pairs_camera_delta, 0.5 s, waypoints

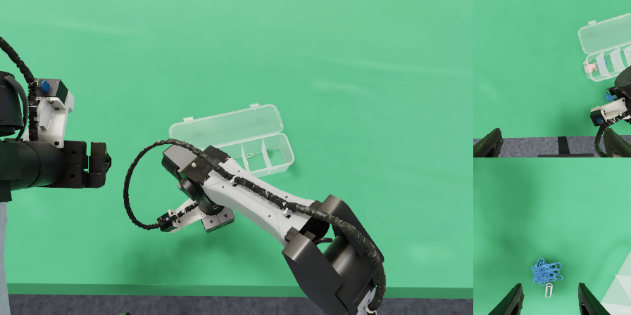R -53 131 760, -1 45 89, -40 -82 41, 53. L -255 6 529, 1 -2 100, 100 3 -1, 93. Camera 779, 0 -44 -90

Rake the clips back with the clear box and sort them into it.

R: position x=+5 y=+12 z=+20 rotation rx=+0.4 ry=+0.7 rz=-1.5 grip=+1 | L: position x=+0 y=+0 z=+0
